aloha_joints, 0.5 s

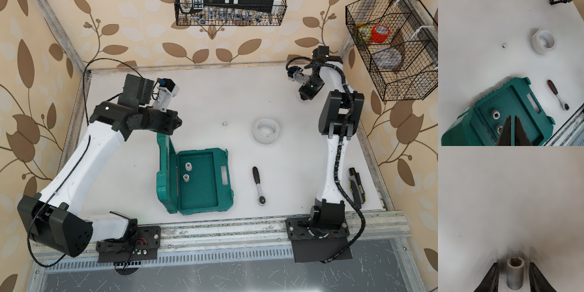R joints -9 149 134 -61 -1 -55, 552 -389 17, 24 -2 -97, 70 -69 19, 30. L joints -23 74 73 -52 21 -5, 282 123 250, 38 -54 -75, -49 -81 33, 6. Camera -175 31 917, 49 -3 -87, -6 -100 0
[-0.399, 1.288, 1.268, -0.908, 0.359, -0.093, 0.06, -0.158, 2.602, 2.332, -1.056, -0.016, -0.957, 0.32]

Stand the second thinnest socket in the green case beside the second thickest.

[-0.196, 1.041, 1.177, -1.115, 0.482, -0.149, 0.00, -0.158, 2.602, 2.333, -1.056, -0.016, -0.957, 0.31]
